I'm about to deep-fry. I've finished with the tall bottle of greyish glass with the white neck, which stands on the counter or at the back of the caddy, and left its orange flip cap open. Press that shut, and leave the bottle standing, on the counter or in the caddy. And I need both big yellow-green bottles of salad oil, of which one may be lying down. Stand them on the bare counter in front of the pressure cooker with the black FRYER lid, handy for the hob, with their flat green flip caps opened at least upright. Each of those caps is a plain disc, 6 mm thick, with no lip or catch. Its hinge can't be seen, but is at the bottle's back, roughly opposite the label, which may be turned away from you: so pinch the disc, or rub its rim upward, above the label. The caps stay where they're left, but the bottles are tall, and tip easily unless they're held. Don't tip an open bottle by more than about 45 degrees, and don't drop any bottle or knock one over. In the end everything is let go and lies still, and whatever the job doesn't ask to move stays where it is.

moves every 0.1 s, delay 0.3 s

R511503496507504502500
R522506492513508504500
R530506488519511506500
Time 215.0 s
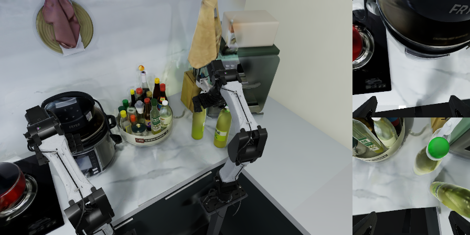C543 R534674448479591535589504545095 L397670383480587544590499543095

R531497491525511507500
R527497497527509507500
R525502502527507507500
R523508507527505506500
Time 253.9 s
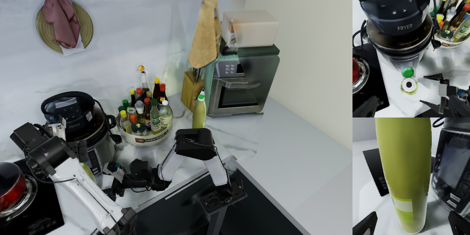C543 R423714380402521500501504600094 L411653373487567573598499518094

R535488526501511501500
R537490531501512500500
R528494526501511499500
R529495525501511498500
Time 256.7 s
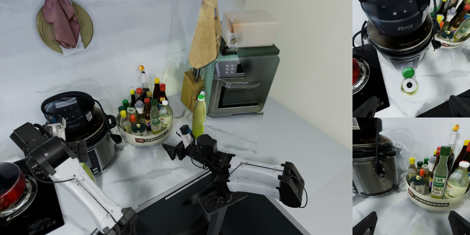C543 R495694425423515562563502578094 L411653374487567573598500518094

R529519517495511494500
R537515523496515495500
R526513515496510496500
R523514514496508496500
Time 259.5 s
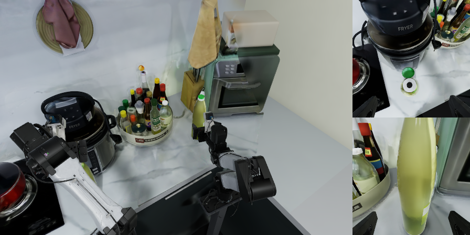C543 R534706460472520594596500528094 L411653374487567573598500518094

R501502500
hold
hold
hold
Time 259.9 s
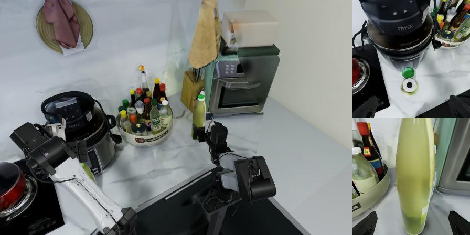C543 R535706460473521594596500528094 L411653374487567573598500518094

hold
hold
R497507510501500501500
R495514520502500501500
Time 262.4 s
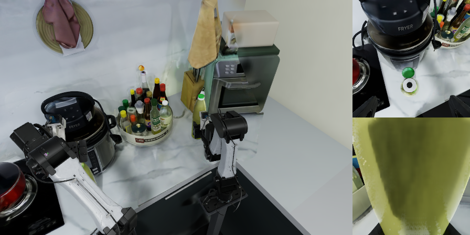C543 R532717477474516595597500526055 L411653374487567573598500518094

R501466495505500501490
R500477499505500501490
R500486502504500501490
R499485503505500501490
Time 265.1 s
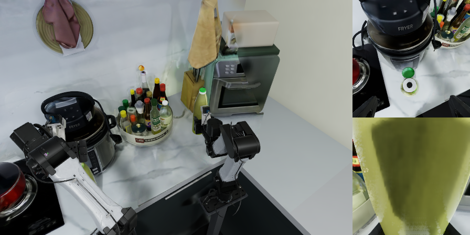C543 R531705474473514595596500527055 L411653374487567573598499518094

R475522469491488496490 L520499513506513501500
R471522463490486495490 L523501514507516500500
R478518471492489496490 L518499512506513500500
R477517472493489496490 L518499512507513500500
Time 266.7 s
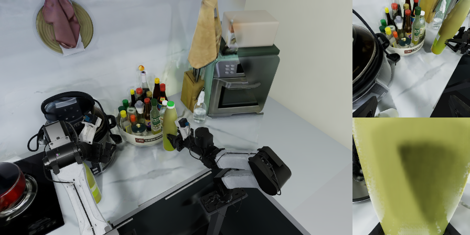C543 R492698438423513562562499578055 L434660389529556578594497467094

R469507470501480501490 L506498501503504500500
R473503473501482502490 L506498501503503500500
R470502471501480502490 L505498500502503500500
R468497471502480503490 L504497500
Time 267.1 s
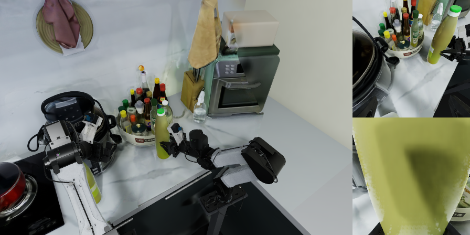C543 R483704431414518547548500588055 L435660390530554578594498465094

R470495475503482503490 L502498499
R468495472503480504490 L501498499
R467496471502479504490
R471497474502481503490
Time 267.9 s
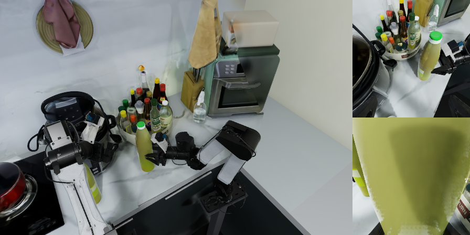C543 R464708415403518512513501599055 L437659391533553578592499462094

R472506468501479501490
R476506472500482500490
R477510473500484500490
R480512475499486499490
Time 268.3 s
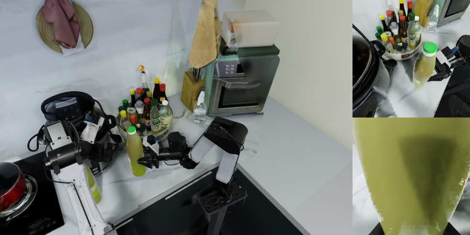C543 R455708409401517497497500600055 L437659391533553578592499462094

R482513479499489499490
R485514481499491498490
R488513484499493499490
R489513486499494499490
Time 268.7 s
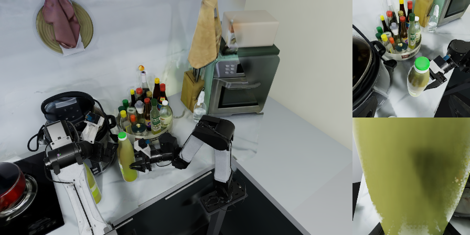C543 R445710401403515480480499598055 L437659391533552579592499462094

R490513487499495498490
R494511489499496498490
R496511490499497498490
R497513492499497498490
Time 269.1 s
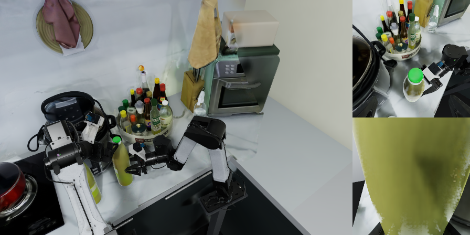C543 R441712398404515475475499597055 L437659391533553579592499462094

R498514493499497498490
R499516494499498497490
R500515493499498498490
R501513493499498498490
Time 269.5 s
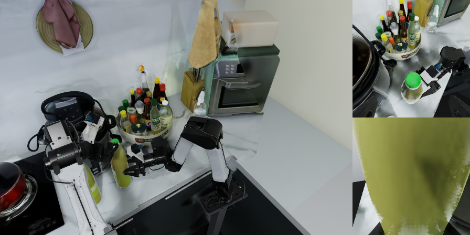C543 R439713396405514474473499596055 L437659391533553578592499462094

R501511493499498498490
R501509494499498498490
R501508494499498497490
R501509494499498497490
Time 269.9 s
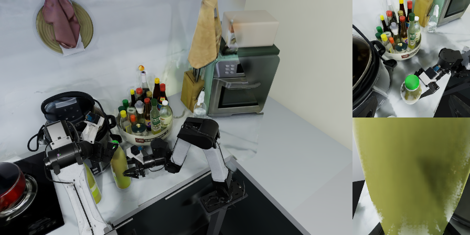C543 R438716396405514473473499596055 L437659390533553578592499462094

R502510494499498497490
R502510494499498497490
R502509496499498497490
R502506497
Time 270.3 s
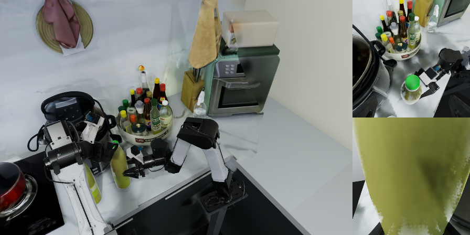C543 R438715396405514473473499596055 L437659390533553578592499462094

R502504498
R501504499
R501504500
R501504500
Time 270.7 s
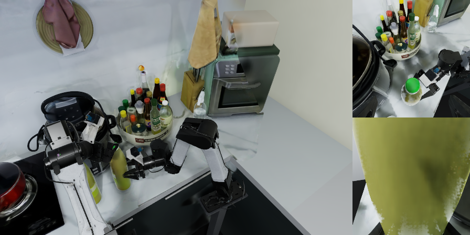C543 R438717395405515471471499596055 L437659390533553578592499462094

R501503500
R501502500
hold
hold
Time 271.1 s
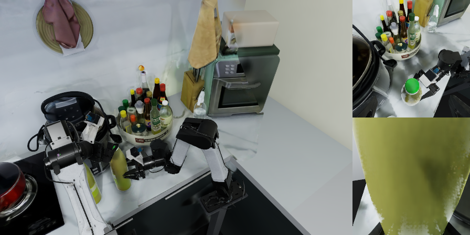C543 R438717395406516471471500596055 L437659390533553578592499462094

hold
R501501500 L503511509505500498472
R501502500 L505519516510500496472
R501502500 L507524520512499494485
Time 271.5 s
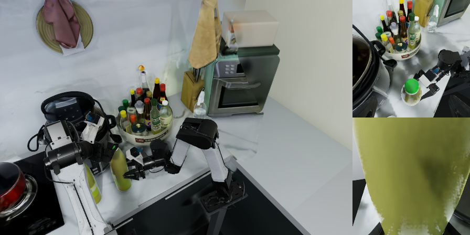C543 R439718395406516471471500596055 L437659390533553578592499462094

R501502500 L503510518511499496500
R501503500 L500502519511499497485
R501503500 L499501518510499498485
R501504500 L501509515508500497492
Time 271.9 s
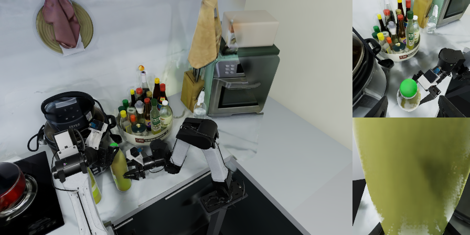C543 R439718395406516471471500596055 L439667392535548580592498461067

R501504500 L502508513506500497500
R500504500 L501504510506499498500
R500504500 L501503509505500498500
R500504501 L500505508503499499500
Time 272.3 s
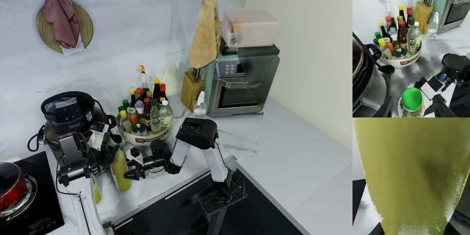C543 R439718394406515471470500596055 L439669396535541584592499462053

R500503501 L500508507
R500503500 L500510507
R500503500 L499510506
R500503501 L498507505
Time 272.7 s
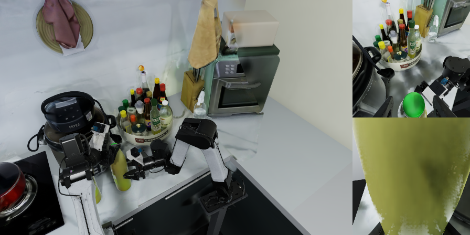C543 R439718394406515471470499595055 L440670398536538585592500461053

R500503501 L498505504
R500503501 L498504504
R500503501 L499504503
R500503500 L499505503
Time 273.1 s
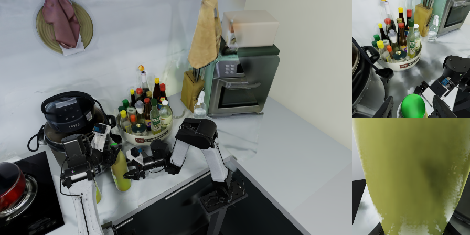C543 R439718394406515471470499595055 L440672399536538585592499461053

R500503500 L499505503
R500503501 L498504502
R500503500 L499501502
R500503500
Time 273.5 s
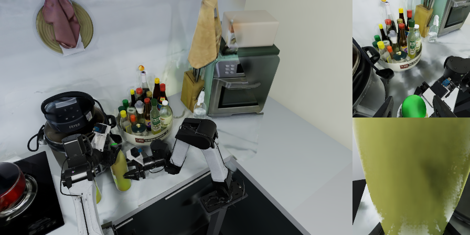C543 R439718394406515471470499595055 L440672399536538585592499462053

R500503500
R500503500
R501503500
R501503500
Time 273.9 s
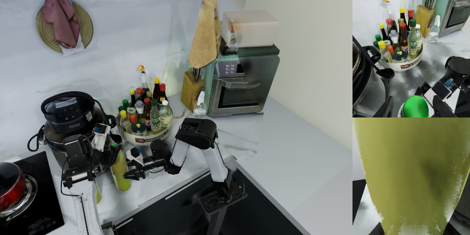C543 R439718394406515471470499595055 L440673399535537586593499462053

R501503500 L501500498
R501503500 L503500497
R500502500 L503500497500500500495
R500502500 L502500497500500500495
R501502500 L500501498499500500495
R501503500 L499501499499500500495
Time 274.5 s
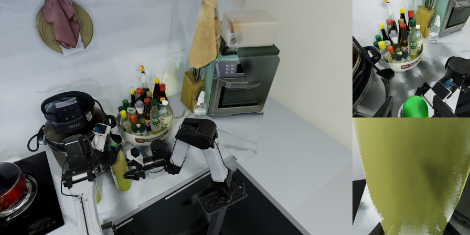C543 R439718394406515471470499595055 L440672399535537586593500462052

R501502500 L500501499499500499495
R501502500 L500501499499500499495
R500502500 L500501499499500499495
R500502500 L500501499499500500495
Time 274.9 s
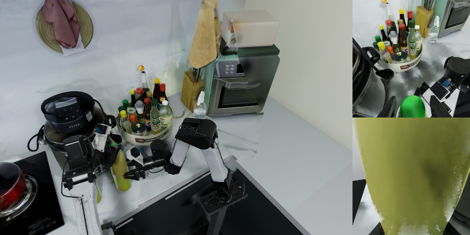C543 R439718394406515471470499595055 L441672399535537586593500462045

R501502500 L501501499499500500495
R500502500 L501501499499500500495
R500502500 L500500500500500500495
R500502500 L499499500500500500495
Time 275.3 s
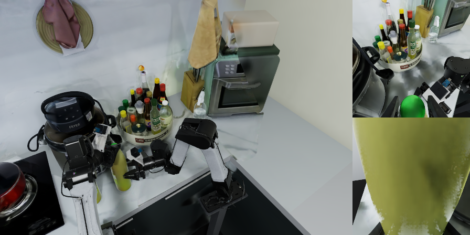C543 R439718394406515471470499595055 L441672399535537586593500462038

R500502500 L500499500500500500495
R500502500 L501499500500501500495
R500502500 L501499500500501499495
L501499500500501499495
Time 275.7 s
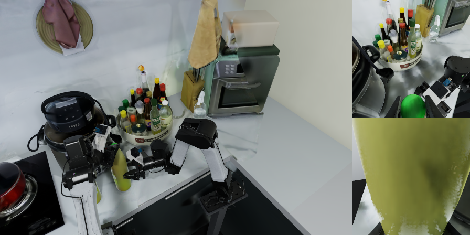C543 R439718394406515471470499595055 L440673399535537586593500463032

L502499499500501500495
L502499499500501500508
L502498499
L501499500
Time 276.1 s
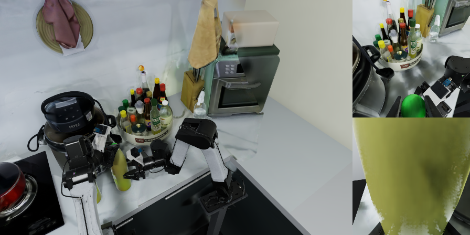C543 R439718394406515471470499595055 L440673399535537586593500463031

hold
hold
hold
hold
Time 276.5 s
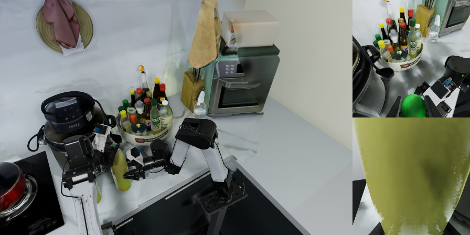C543 R439718394406515471470499595055 L440673399535538586593500463031

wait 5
L501499500503500505500
L501498499505500511500
L501497499507500518500
L502496499509500523500
L502496499510501526500
L502496500511501528500
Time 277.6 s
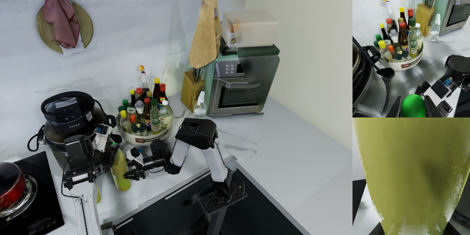C543 R439718394406515471470499595055 L441672399533538586593504463031

L502497500512501529500
L502497500513501529500
L502497501513501529500
L502497501512501528500
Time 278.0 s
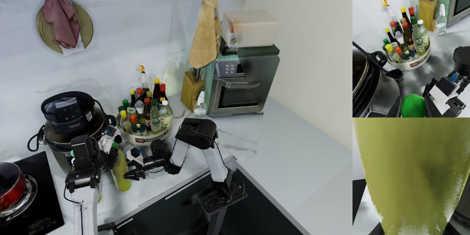C543 R439718394406515470470498595055 L442671398524539589589527464031

R500502501 L500498502509501521500
R500502501 L499499502506501513500
R500502501 L499500502504501507500
L499500502503500505500
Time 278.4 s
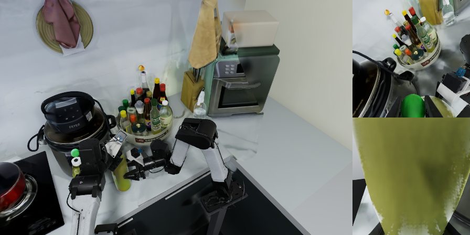C543 R439718394406515470469498595055 L444669397516536592579551466031

L499500502503500504500
L499500502503500503500
hold
hold
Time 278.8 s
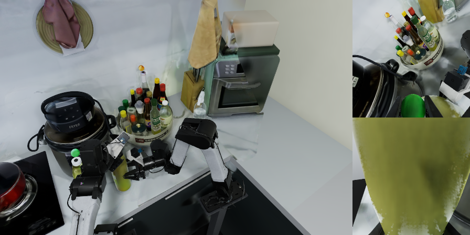C543 R439718394406515470469498595055 L444669397514535593574559467031

hold
hold
hold
hold
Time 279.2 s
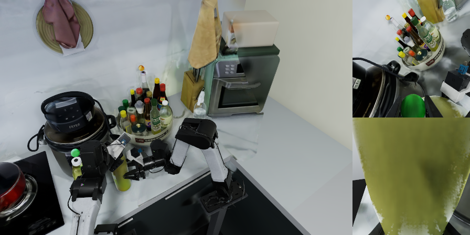C543 R439718394406515470469499595055 L444669397514533593572562467031

hold
L500498500503499507500
L501498499505499514500
L502499499507499521500
L502500499508499524500
L501500499508500525500
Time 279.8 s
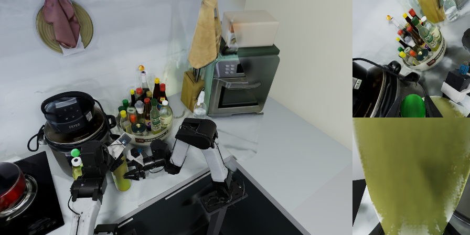C543 R439718394406515470470499595055 L444669397513532594570564469031

L501499500508500526500
L501498500509500526500
L500498500509499527500
L500499500509499527500
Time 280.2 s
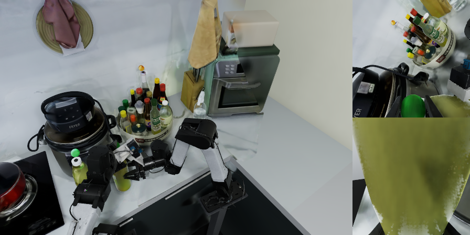C543 R439718394406515470469498595055 L447668396506525597553581475031

L500499500509499527500
L500499499509499528500
L500500499509499528500
L500500499509498528500
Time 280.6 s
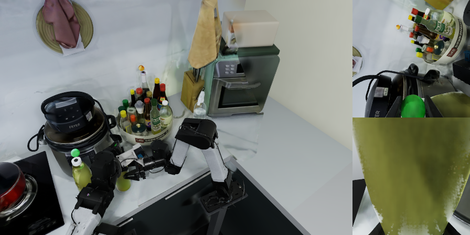C543 R439718394406515470469498595055 L449668396501517599531594483031

L500500500508498528500
L500500500508498528500
L500501500508499528500
L500501499509499528500
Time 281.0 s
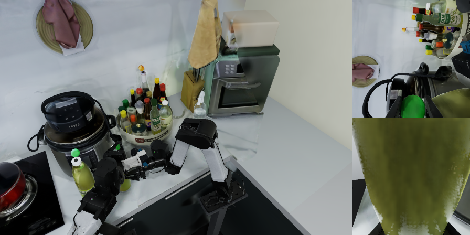C543 R439718394406515470469498595055 L451668395498507600505600493031

L501501499509499528500
L501500499506499520500
L500500500503499513500
L500500500501499507500
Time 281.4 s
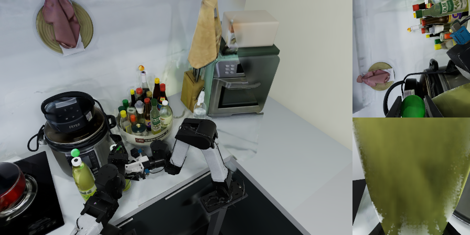C543 R438718394406515471470498595055 L452669394497497600479598502031

L500499500500499504500
L499499500500500503500
hold
L500498500500500502514
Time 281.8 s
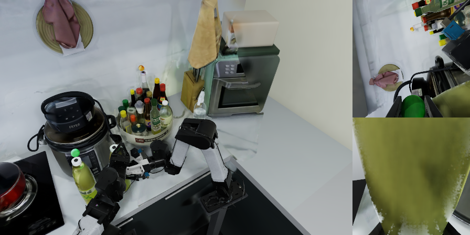C543 R438718394406515471470499595055 L453670394497493600468595505031

L502497500
L503496499500500501507
R501500498 L504495498
R501500498 L505494498
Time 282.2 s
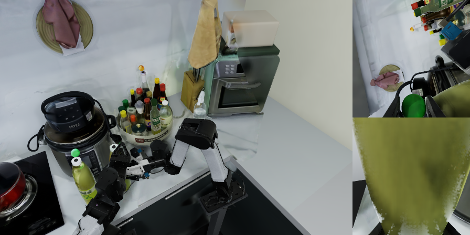C543 R438718394405515471471501596055 L453670394497493600466594505040

R501500498 L504493498500497499500
R501500498 L506487496500496497500
L508482495500495496500
L503473496497494489504
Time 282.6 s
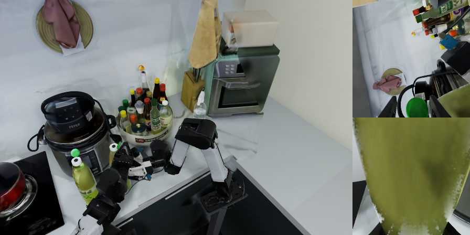C543 R438718394405515471471501596055 L457670393501494600464593507044

L495470499494493482500
L489471500491493477505
L489477500488494475500
R501499500500500500514 L491489501486495475500
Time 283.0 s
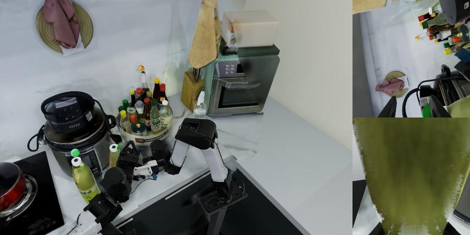C543 R438718394406515470470500595055 L462664392503493600469595507046

R501498500500501500506 L492496501485495475500
R501498500500501500523 L491505500485494475500
R498488500502500505515 L488508499485492475500
R496478500503500509526 L486510499485491474500
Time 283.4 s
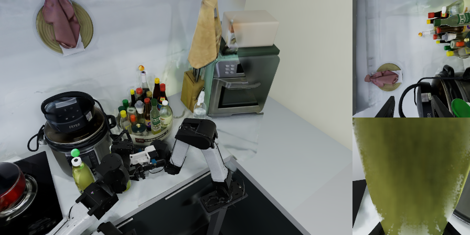C543 R439719394406517470470501595060 L459651392499499600493600501049

R494472501504500511517 L485509498486491474500
R494471501505500512509 L486509498486491474500
R494471501505500512500 L488509497486492474500
R509470506504500511500 L489509497486493473500
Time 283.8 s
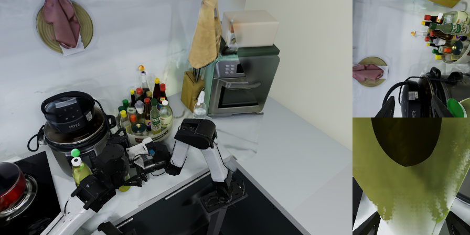C543 R440725394408524470471507595086 L457649392498510600513599491049

R524470510504500510500 L490509496486493473500
R524476508503500507500 L493510496489495480500
R529482507502499505500 L495509496489496480500
R532486505502497504500 L494509496488495479500
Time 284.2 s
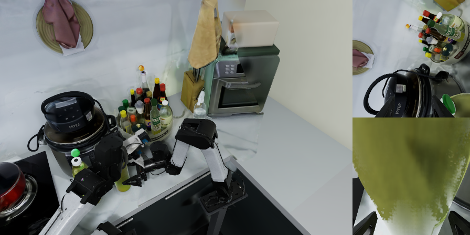C543 R440723394407521471471504596094 L453649392494521598538591483049

R528491503502497503500 L494506497491495483500
R526484508502501503500 L495505497491495482500
R526480509502504502500 L495507496489495480500
R528474516501510500500 L492504496488494477500
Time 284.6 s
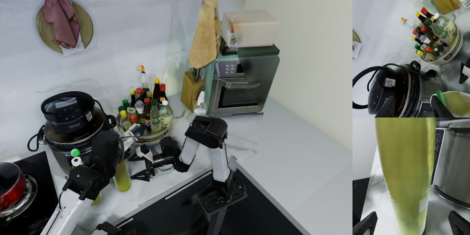C543 R450717399405517474474503596094 L449649392495531595558578478049

R526472523500515498500 L494504496488495476500
R518483519499513496500 L497507495490497480500
R517491522496516493500 L499507495490497481500
R517495526494519491500 L499507495489497480500
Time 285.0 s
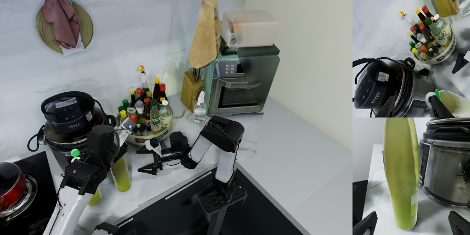C543 R457710402403514479478499598094 L446649392496537593570567476049

R516496524495518492500 L498504496490497482500
R516489527496520493500 L498504495490496481500
R516486530495521493500 L499505494489497479500
R514486529495519494500 L499505494491497482500
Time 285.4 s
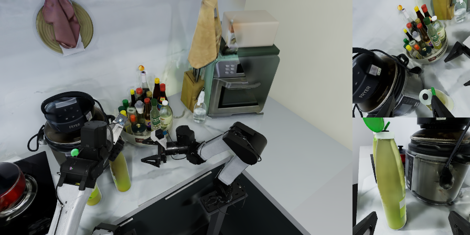C543 R464698409401514494494498600094 L444650391501545589584549475049

R515481530496520495500 L499505495490497481500
R516482531496522495500 L500505494489497479500
R515485528496519495500 L499503495490497482500
R515481532497521496500 L500504495490497480500
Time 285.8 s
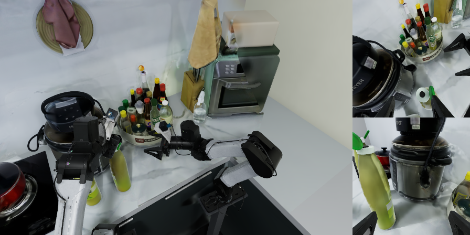C543 R468692415402516510510498600094 L441650391504549587591535476049

R515480536496522496500 L501505493490498479500
R513483532497519496500 L500503493491497481500
R512480534497520497500 L504503494493499486500
R511479537498522497500 L506504495494500491500
